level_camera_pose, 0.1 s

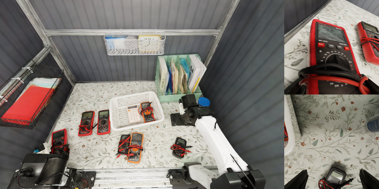R 227 649 321, 0 94 33, 100 -1 1, 87. L -507 766 194, -12 48 87, 91 -30 29, 86. Camera 798, 0 77 63, 100 0 0
R557662330500594533600499501087 L373692298488548587591470529086

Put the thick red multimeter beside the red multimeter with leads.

R557662330500594533600499502087 L370692298484549586591475532087
